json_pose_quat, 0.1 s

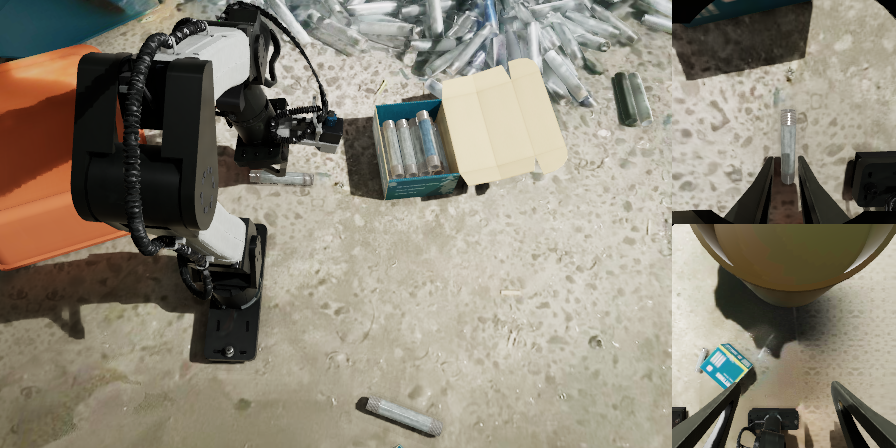R 277 -273 307, 44 0 -90, 1 -100 0, 94. L 50 422 48, 22 -2 -97, -3 -100 1, 26. Camera 145 1 750, -1 42 -91, 100 3 0
{"right": {"position": [0.277, -0.273, 0.307], "rotation": [0.000, 0.974, 0.007, 0.225], "gripper": 0.094}, "left": {"position": [0.050, 0.422, 0.048], "rotation": [0.008, 0.993, -0.015, 0.113], "gripper": 0.026}}

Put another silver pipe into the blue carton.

{"left": {"gripper": 0.027}}
